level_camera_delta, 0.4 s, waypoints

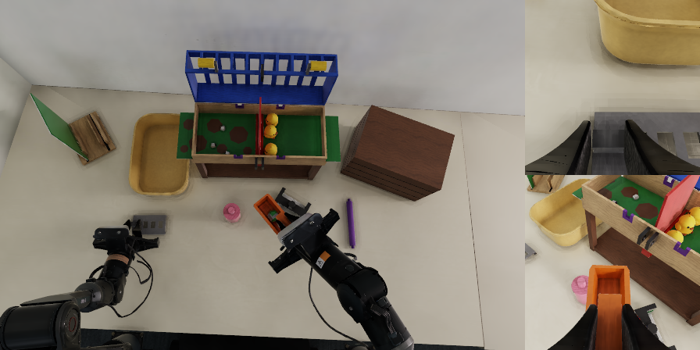R 70 721 107, -50 63 60, 77 0 64, 16. L -320 969 134, 0 64 77, 100 -2 1, 22. Camera 1002, 3 96 28, 100 -3 0

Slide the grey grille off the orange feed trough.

R500500500500500500484 L500502500500500500478
